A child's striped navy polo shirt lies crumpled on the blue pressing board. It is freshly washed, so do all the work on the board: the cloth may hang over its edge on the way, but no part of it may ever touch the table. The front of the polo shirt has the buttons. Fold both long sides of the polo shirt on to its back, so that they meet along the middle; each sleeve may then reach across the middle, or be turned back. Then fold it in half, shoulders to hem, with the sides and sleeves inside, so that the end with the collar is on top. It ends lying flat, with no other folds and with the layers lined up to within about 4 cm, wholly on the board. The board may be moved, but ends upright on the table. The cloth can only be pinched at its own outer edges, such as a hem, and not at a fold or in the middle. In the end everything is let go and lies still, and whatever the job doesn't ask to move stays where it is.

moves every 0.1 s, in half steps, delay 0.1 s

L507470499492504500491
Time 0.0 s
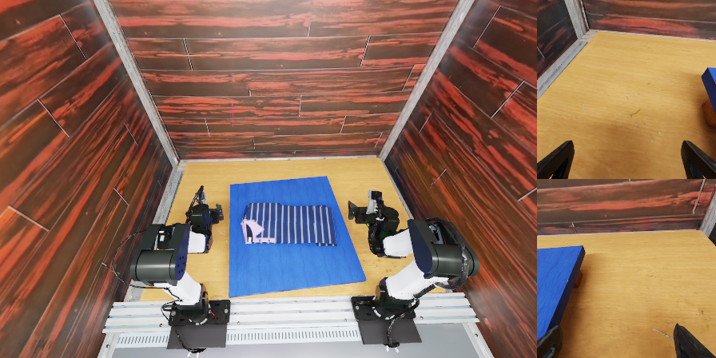C549 R593692386490530595599507508092 L429696384477543587597502525093

L513438496483506499491
L521402494473510500484
L527392491465512500488
L545436472441518500483
L558484454422522501489
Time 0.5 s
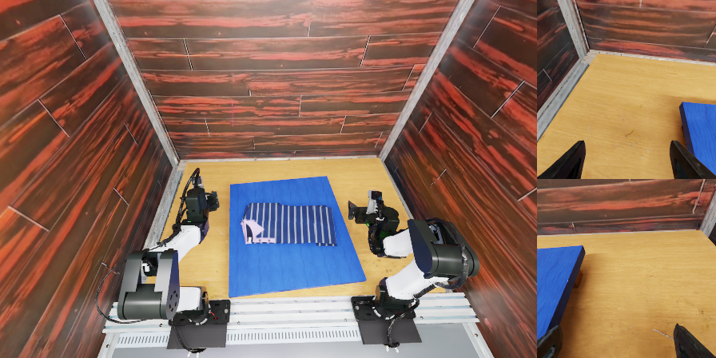C549 R593692386490530595599507508092 L431674387479544588597502522070

L572524439401528502487
L576540429390532501492
L587554423378536504487
L593560409372540503491
L596558398367542503487
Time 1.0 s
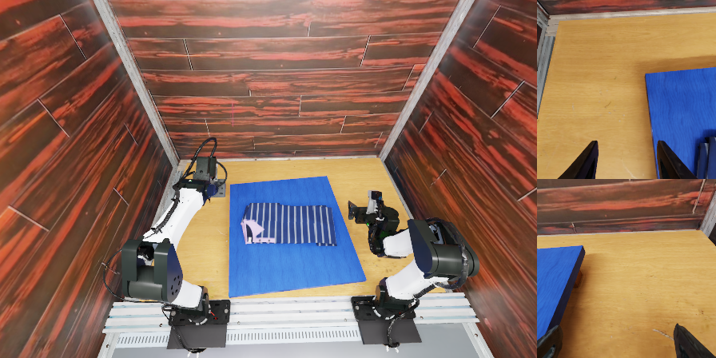C549 R593692386490530595599507508092 L447669387493580560600507501049

L592550391364542503491
L602564384397530503495
L615576374428518504500
L580556383455508504500
L537524428473498503500
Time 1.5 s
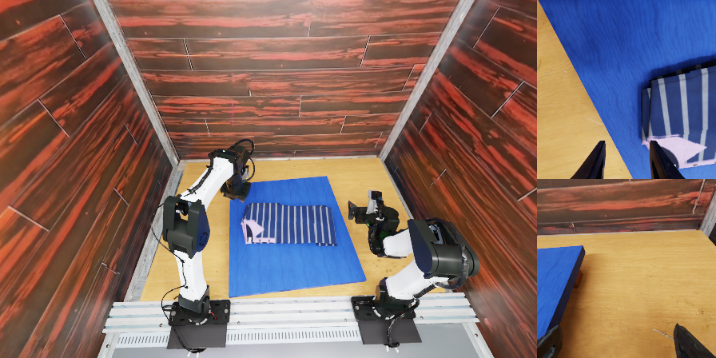C549 R593692386490530595599507508092 L471680377500600508596502474038

L497506465486492502500
L481502477487490504500
L484502477488492505500
L485502475488494505500
L488502478490496504500
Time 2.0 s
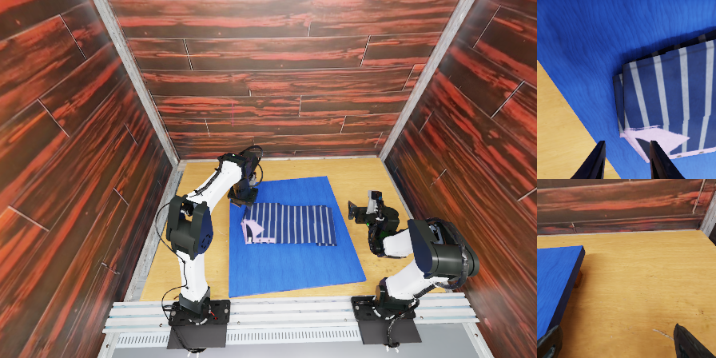C549 R593692386490530595599507508092 L475682372501600503597500474038

L491502484493498504500
L493502490
L497502494
hold
hold
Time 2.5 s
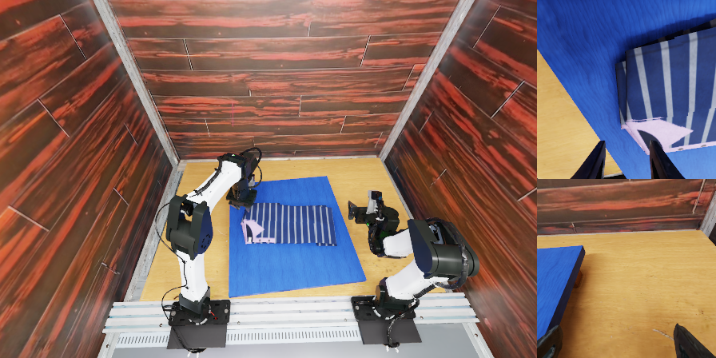C549 R593692386490530595599507508092 L473682370499600499597501476038

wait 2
L500520503
L500536503
L501534507
L505530514506500497500
L508526520507500496500
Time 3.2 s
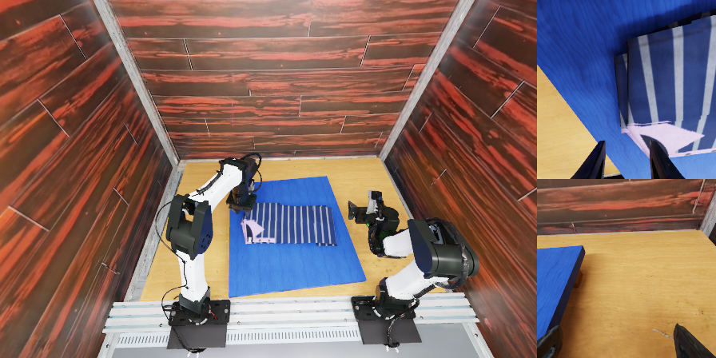C549 R593692386490530595599507508092 L473687368498600496597501476038

L505532517506500497500
L505524517506500497500
L504522516506500497500
L504520516506500497500
L504522513
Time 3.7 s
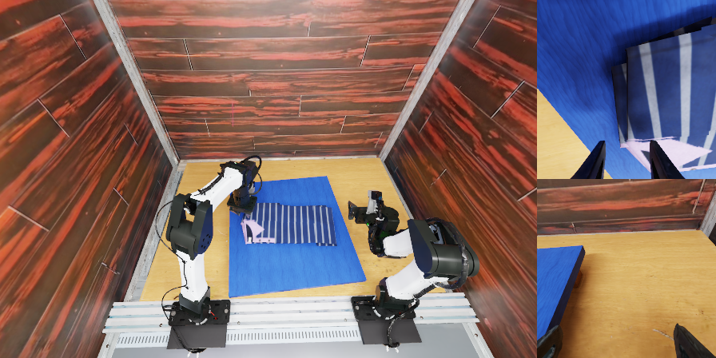C549 R593692386490530595599507508092 L473692369498600497597501476038

L504516513
L505518514
L504518513
L504516513
L502512511
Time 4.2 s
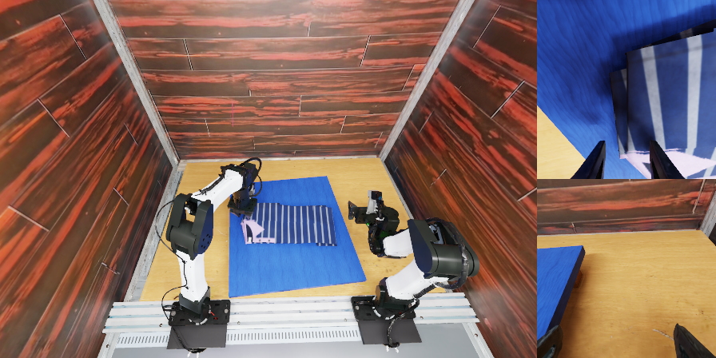C549 R593692386490530595599507508092 L473694369499600498597501476038

L504508513
L504508510
L502508509
L502508509
L501508507
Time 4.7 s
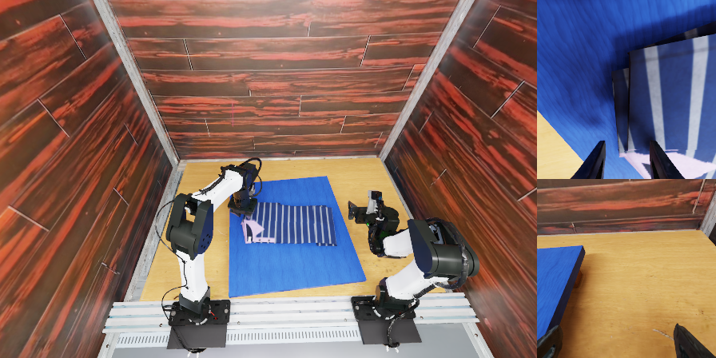C549 R593692386490530595599507508092 L473695369499600499597501476038

L501508504
L500506503
hold
hold
hold
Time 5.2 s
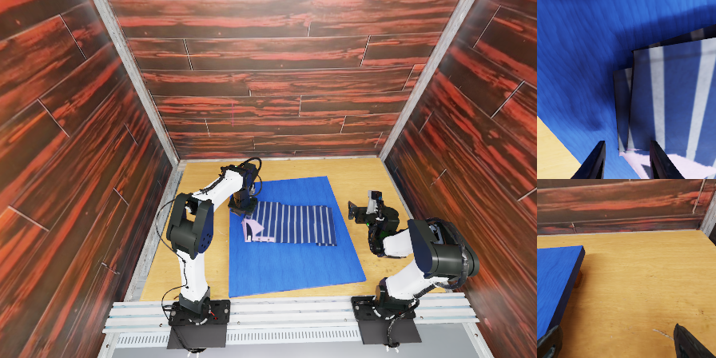C549 R593692386490530595599507508092 L473695370500600500597500476038

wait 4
L500508497
L500512497
L500512497
L499510499
L496510496
L497510494
L497510494
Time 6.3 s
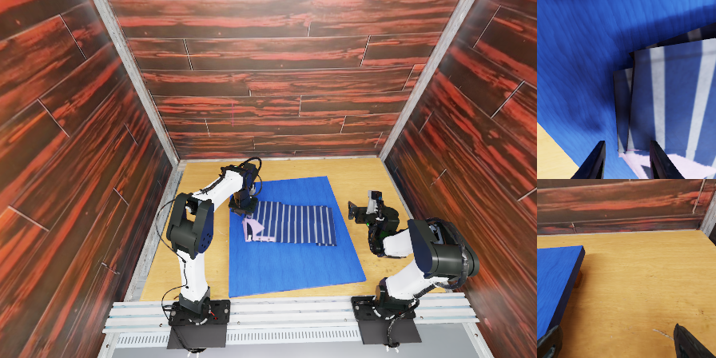C549 R593692386490530595599507508092 L474696371501600501597499476038

L495510494
L496510493
L496510493
L496510493
L496510493
L495508494
L496510493
L496508493
L496510493
L496508493
L496510493496500504461
L496510493496500504461
L495508494496500504484
L495506494497500503487
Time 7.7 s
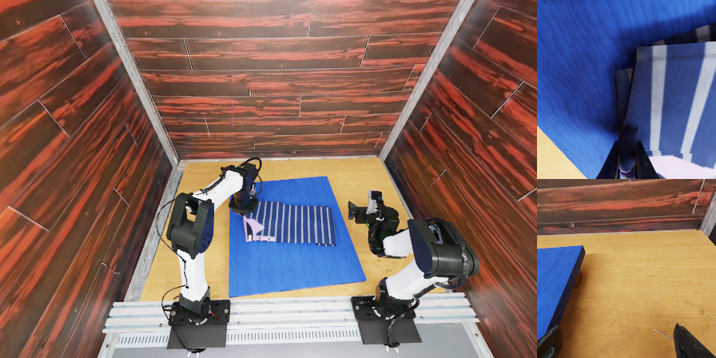C549 R593692386490530595599507508092 L474696371501600500597499476013

L495506494497500503487
L495506494497500503487
L495506494
L495506494
L496506496
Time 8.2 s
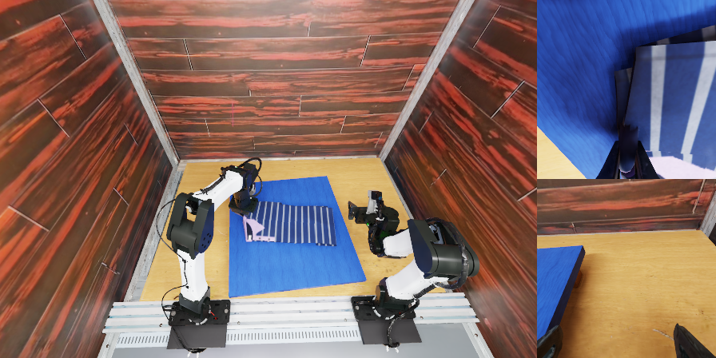C549 R593692386490530595599507508092 L474696371501600500597499476013

L496506496
L496506496
L496506496
L496506496
L496506496
L496506496
L496506496
L496506496
L496506496
L496506496
L503466497496512520490
L510426499493522537490
L517390504501532545490
L525360501514540544490
L516354494527544541490
L512362495537546540490
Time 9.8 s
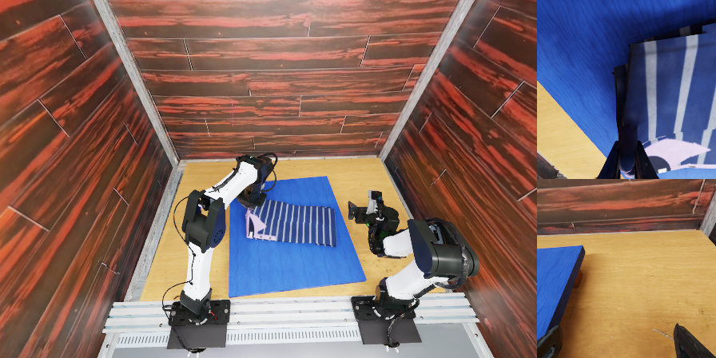C549 R593692386490530595599507508092 L479685373481598503590519462013

L510376499539548543490
L514370509548552543490
L519354518554554540490
L522346521556554541490
L525338524555552542490
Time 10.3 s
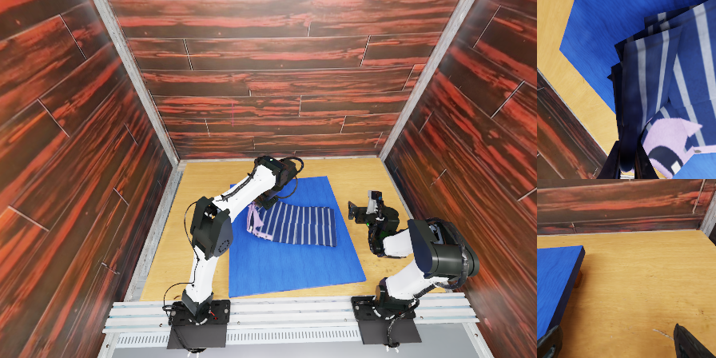C549 R593692386490530595599507508092 L485673373459586530563550441012

L526336525555550545490
L527334524553548549490
L529336522552546553490
L539330527549542550490
L547326530548538549490
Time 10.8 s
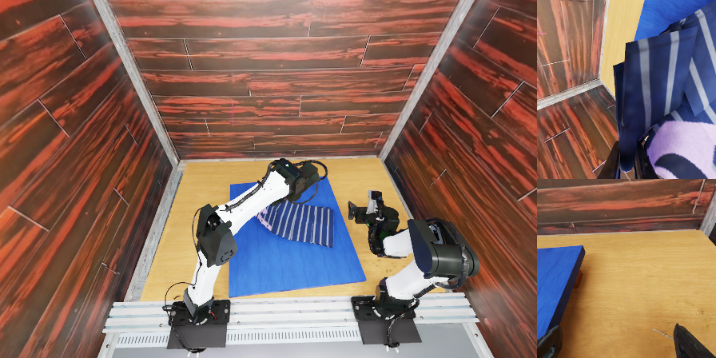C549 R593692386490530595599507508092 L494653376453561564523578442012

L558326536544536539490
L561328534540534531490
L558338531536534521490
L554346529536536516490
L554356526536538510490
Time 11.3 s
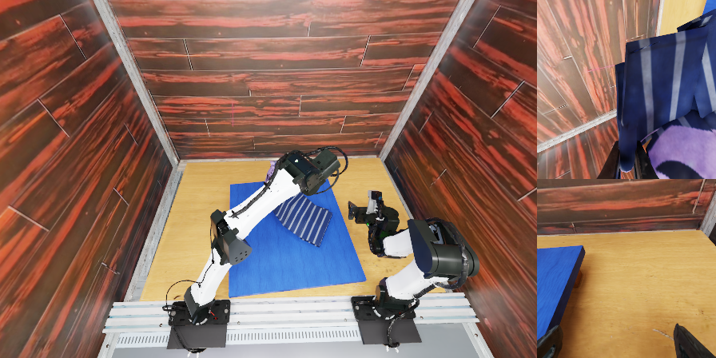C549 R593692386490530595599507508092 L508631384461538584491589456012

L556344522540540502490
L563314521549544488490
L571296518552548479490
L580294519556552475490
L587298518558554474490
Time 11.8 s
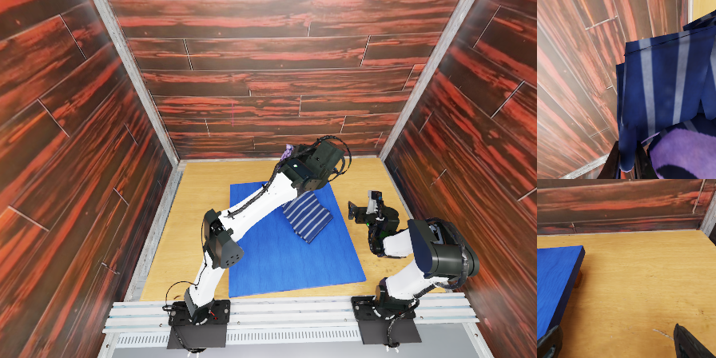C549 R593692386490530595599507508092 L522621392481524595470591471012

L589304516559556475490
L590306515559556475490
L564336504548542475490
L531368493536528477490
L499392484526516478490
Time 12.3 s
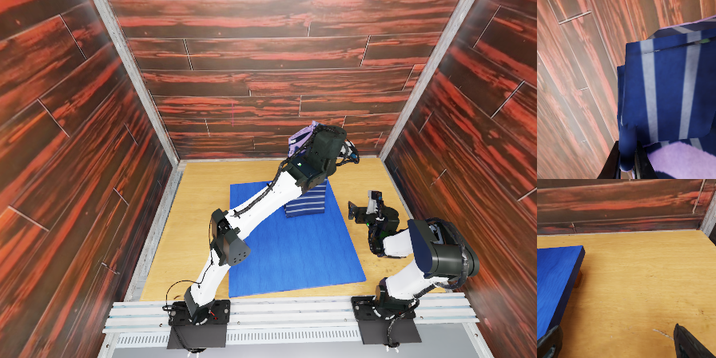C549 R593692386490530595599507508092 L540605398510505599468595499012

L485394481524510475490
L481398482521506475490
L480400481521506475490
L478408482519504477490
L481432485515502481490
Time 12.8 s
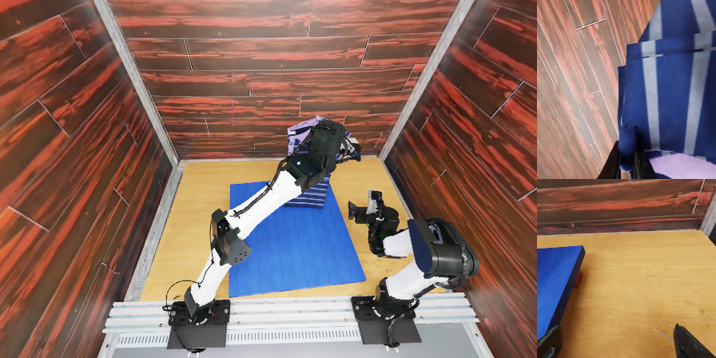C549 R593692386490530595599507508092 L542599398515499599471595505012

L481446485510502488490
L482456487507500490490
L484466488505500493490
L490482493
L497498497
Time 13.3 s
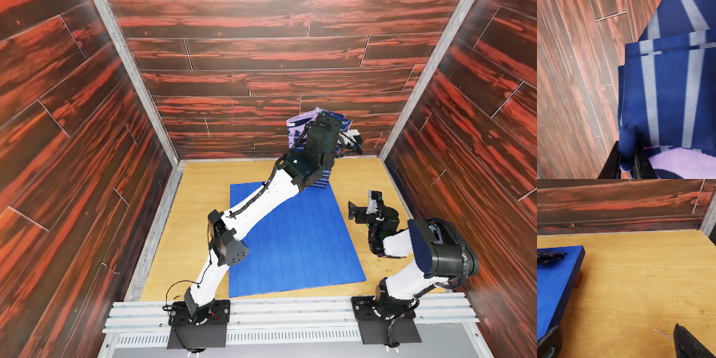C549 R593692386490530595599507508092 L540591396516492598478597511012

L501508501
L503512503
L503510503
L503512503
L503510503
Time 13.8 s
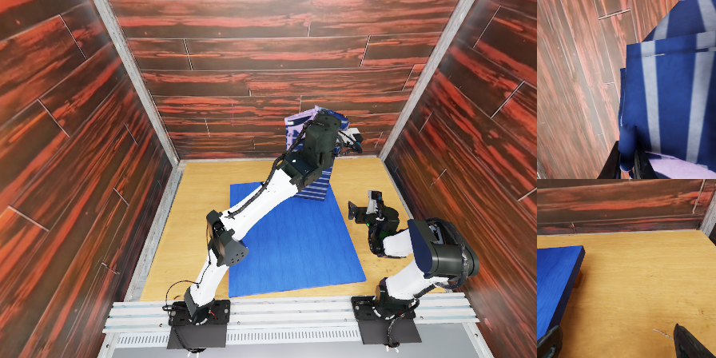C549 R593692386490530595599507508092 L539590396516492598478597512012

L503510503
L503510503
L503510503
L503508503
L503508503
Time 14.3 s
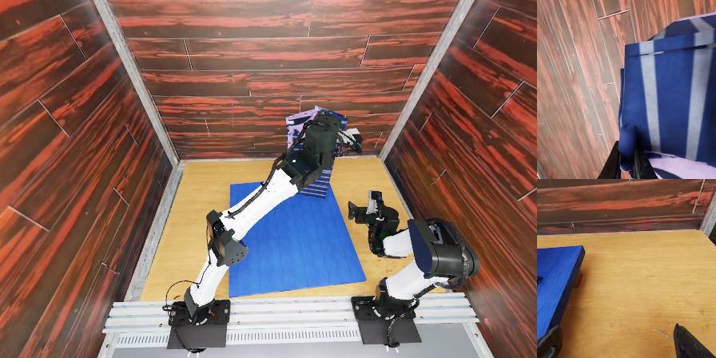C549 R593692386490530595599507508092 L539590396516492598478597511012

L503506503
L503506503
L503504503
L503504503
L503504503
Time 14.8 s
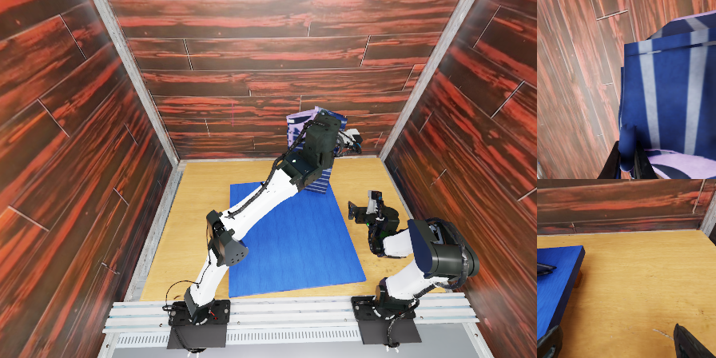C549 R593692386490530595599507508092 L539591396516493598477597511012

L504504502
L504506502
L504506502
L506508503
L506508503
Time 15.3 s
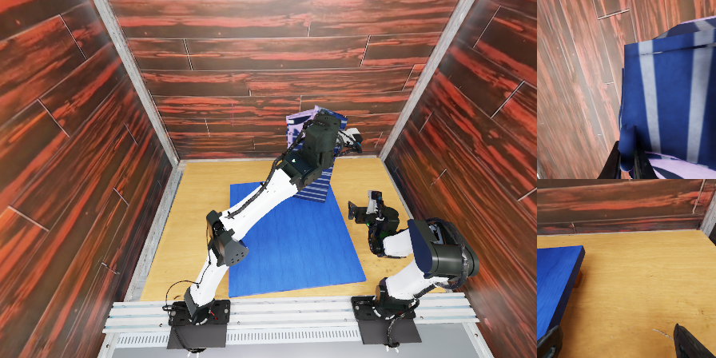C549 R593692386490530595599507508092 L539590396516492598478597511012

L506508503
L504506502
hold
hold
hold
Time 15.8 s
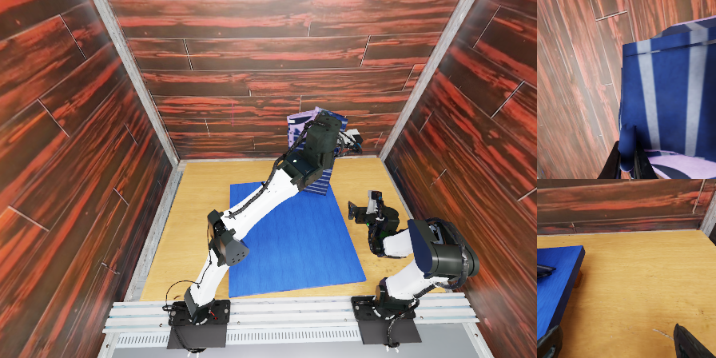C549 R593692386490530595599507508092 L540591396516493599477597511012

hold
hold
hold
hold
hold
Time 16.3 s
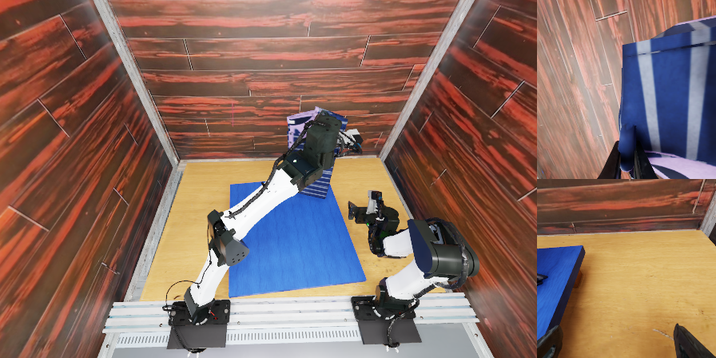C549 R593692386490530595599507508092 L540591396516493599477597511012

hold
hold
hold
hold
hold
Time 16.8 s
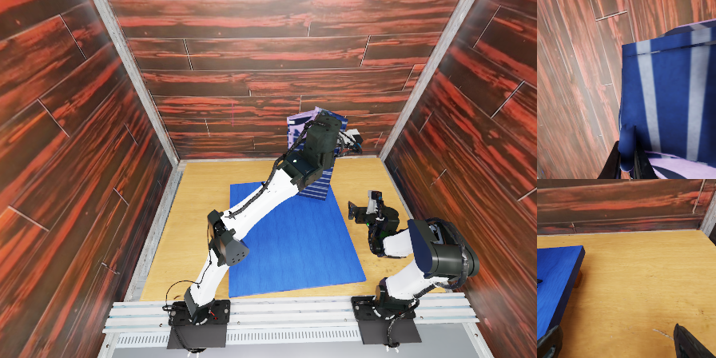C549 R593692386490530595599507508092 L540591396516493599477597511012

hold
hold
hold
hold
hold
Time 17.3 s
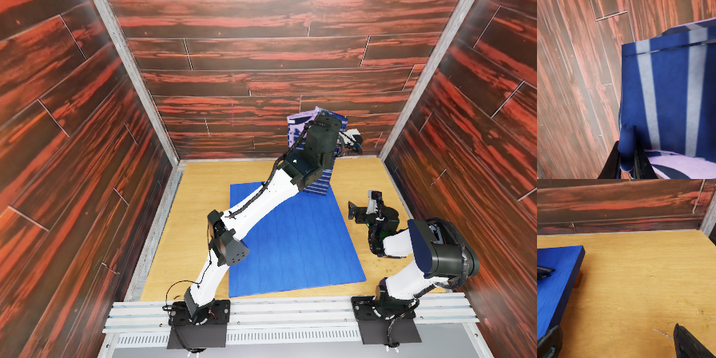C549 R593692386490530595599507508092 L540591396516493599477597511012

hold
hold
hold
hold
hold
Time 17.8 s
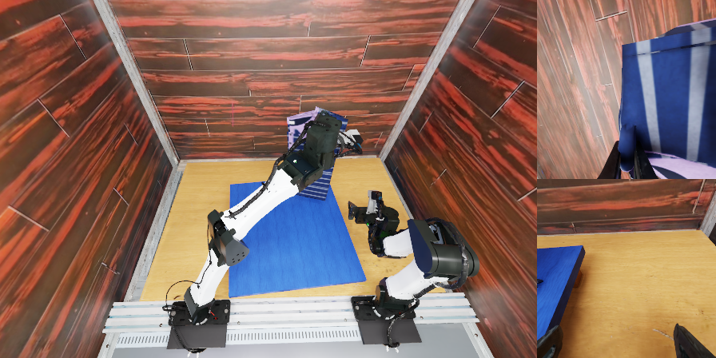C549 R593692386490530595599507508092 L540591396516493599477597511012

hold
hold
hold
hold
hold
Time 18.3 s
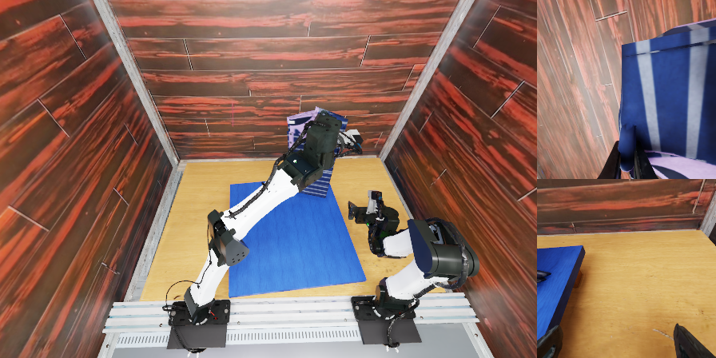C549 R593692386490530595599507508092 L540591396516493599477597511012

hold
hold
hold
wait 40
L505526452483500502490
L512552404464498506490
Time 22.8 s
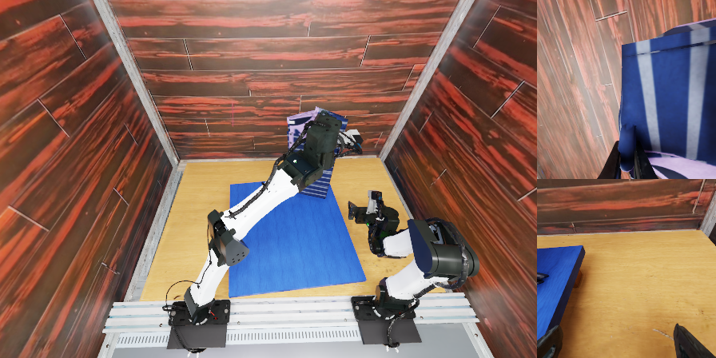C549 R593692386490530595599507508092 L540592396515493599477597510012

L515598383452494507490
L513626382446490506490
L497636399454482507490
L488640410463478507490
L481624409474478507490
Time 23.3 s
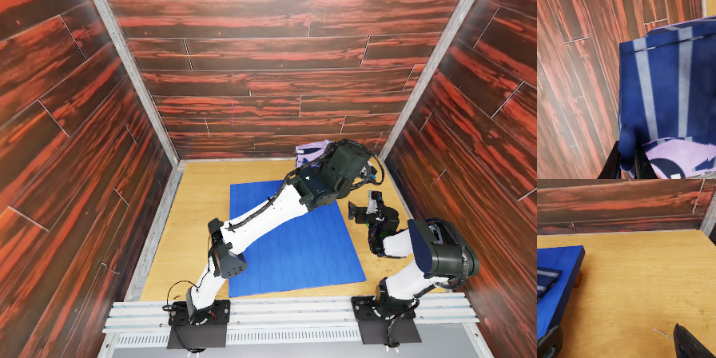C549 R593692386490530595599507508092 L546610375515519597475596485012

L480596402486482502490
L482568395493484498490
L480556396497482494490
L478558403499482496490
L476574406499480499490
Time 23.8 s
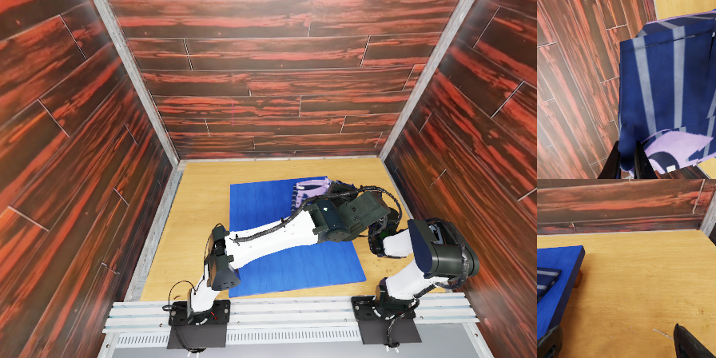C549 R593692386490530595599507508092 L548629354509530595474593473012

L472590414491480505490
L473600421486478508490
L476620430480478511490
L473632430477480513490
L468634427474484513490
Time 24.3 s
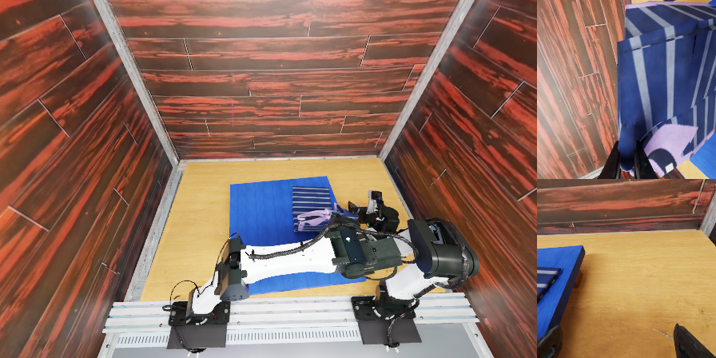C549 R593692386490530595599507508092 L547644337503538593481591463012

L465632424473486512490
L469628428471488510490
L473620432470486509490
L477608437470484506490
L476602438470482506490
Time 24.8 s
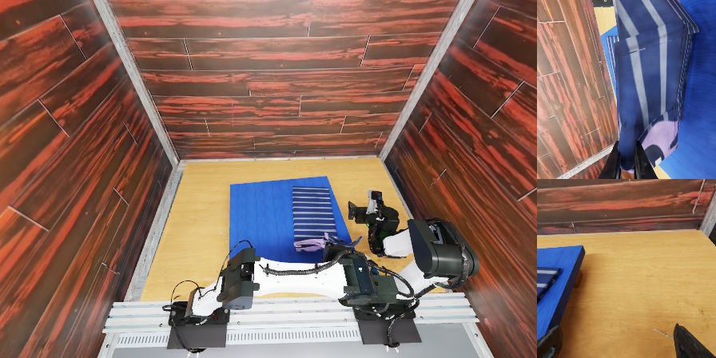C549 R593692386490530595599507508092 L545664323500554584487584447012

L474604437469480507490
L470604435468480510490
L471580454478484515490
L470556473487490518490
L474536489495494518490
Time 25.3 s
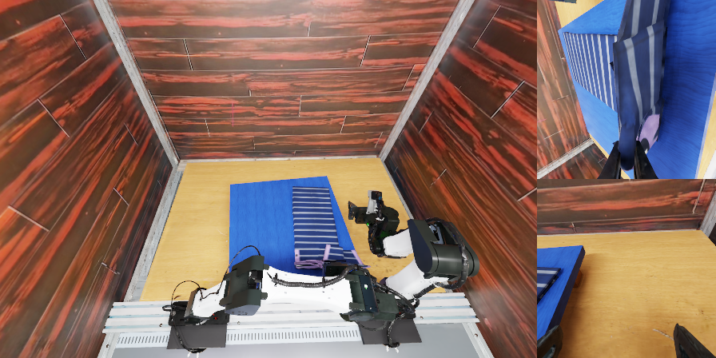C549 R593692386490530595599507508092 L545677312497568573498573432012

L473526497499496520490
L475522499501498521490
L475522499501498521490
L476520500501498521490
L479512501502500517490
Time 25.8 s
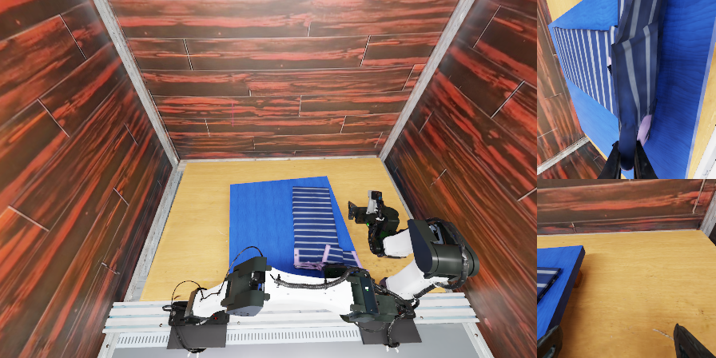C549 R593692386490530595599507508092 L543680311494570571498571430012

L484502501502500511490
L490496501
L494496500
hold
hold
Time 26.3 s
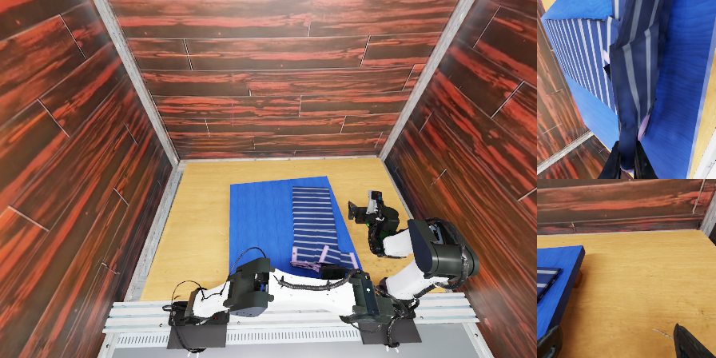C549 R593692386490530595599507508092 L541681311489569572493571430012

L503498500
L504498502
L504498502
L504498502
L503498503
L503498503
L504498502
hold
L503504492503500497490
L501508483504500496490
L501512477506500497490
L499514482
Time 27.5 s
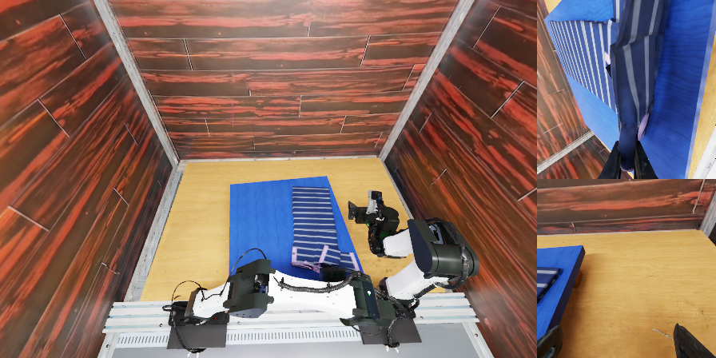C549 R593692386490530595599507508092 L541681310490568573494573431012

L496516487504500499490
L495516491
L495514488504498499490
L499512484
L499514484504500499490
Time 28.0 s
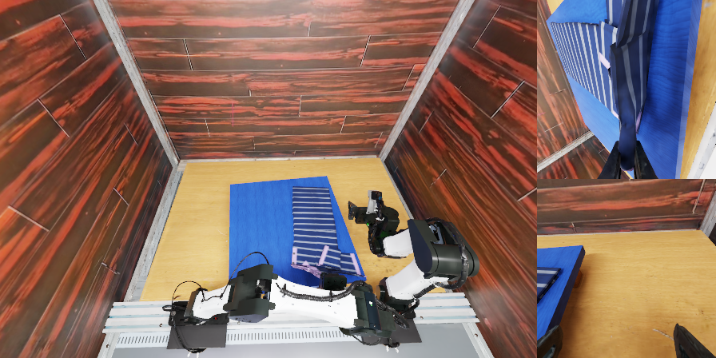C549 R593692386490530595599507508092 L542683307491566574495574433012

L496512490
L496510496
L494508500
L494508500
L494510500
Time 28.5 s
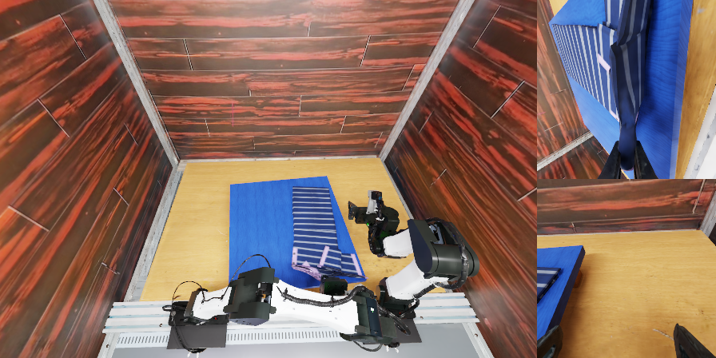C549 R593692386490530595599507508092 L542683305492565575496575434012

L494510500
L494508500
L497506500
hold
hold
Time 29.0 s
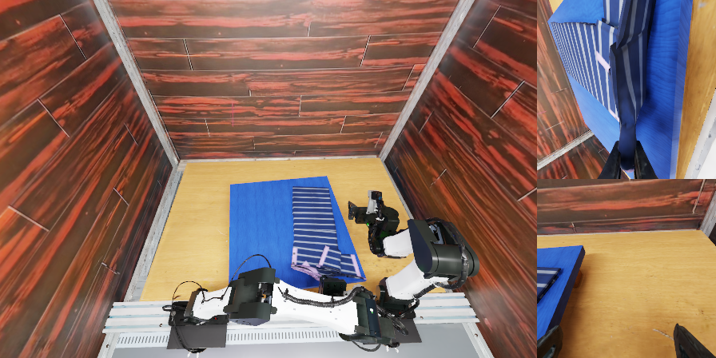C549 R593692386490530595599507508092 L541684305491565576494576435012

hold
hold
L501500499499498499523
L501500499499498499523
L501500499499500499518
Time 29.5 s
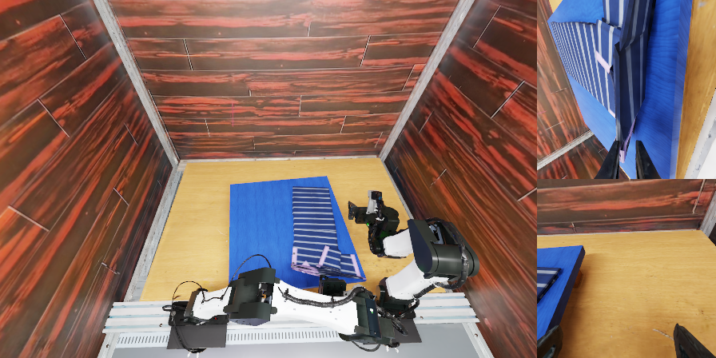C549 R593692386490530595599507508092 L541684305491565576495576435024

hold
hold
hold
L500474489497506494500
L502450479496510490500
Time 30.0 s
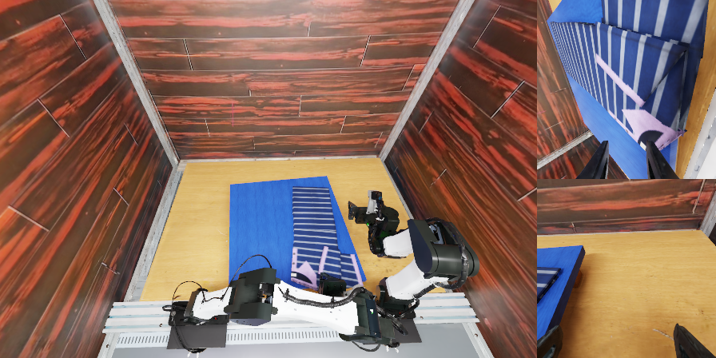C549 R593692386490530595599507508092 L541685305491565576495576435033

L504426469496516484500
L504404466495520480500
L501416477497514481500
L500440492498508489500
L501466501500504494500
